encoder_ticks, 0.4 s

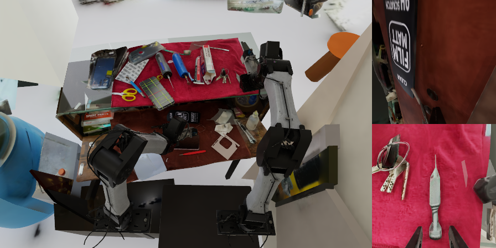R joints -5 110 111 -60 -11 -18, 481 -240 233, 52 15 -84, 27 -96 0, 32. L joints -32 107 47 9 -26 60, 390 68 22, 71 6 -70, -70 -8 -71, 0. Camera -105 -11 879, 52 1 -85, 2 -100 0
1991,3301,3310,1367,1925,1843,32,1681,3268,2586,2148,1756,2735,0

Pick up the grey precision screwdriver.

2000,3318,3277,1427,1931,1858,31,1628,3254,2565,2077,1692,2614,0
